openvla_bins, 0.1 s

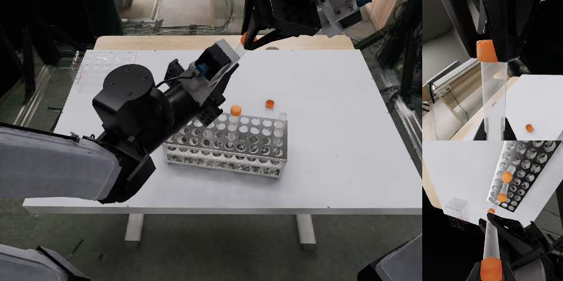R 54 -143 407, -39 32 86, 10 95 -30, 20. L 28 -120 478, 69 -63 36, 66 75 3, 14. Camera 549, 0 -59 -81

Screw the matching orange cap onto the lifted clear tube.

128 126 125 134 122 117 25 129 128 126 129 131 130 0
